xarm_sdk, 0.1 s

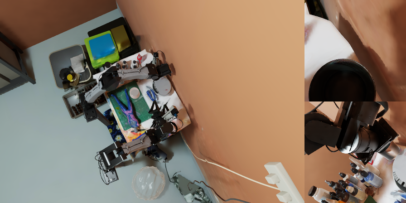R 432 -7 224, 30 94 -13, 60 -29 -74, 92. L 524 289 85, 27 64 -72, 93 -37 2, 81. Camera 272 -289 1450, 10 25 -96, 93 -36 0
right.set_servo_cartesian([432.0, -6.7, 224.4, -99.9, -41.0, -11.1])
right.set_gripper_position(848)
left.set_servo_cartesian([523.7, 289.0, 85.5, 178.5, -44.0, 69.2])
left.set_gripper_position(748)

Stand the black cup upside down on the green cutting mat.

right.set_servo_cartesian([432.1, -6.8, 224.4, -99.9, -40.9, -11.1])
right.set_gripper_position(850)
left.set_servo_cartesian([519.7, 299.0, 63.8, 181.5, -42.4, 66.1])
left.set_gripper_position(743)
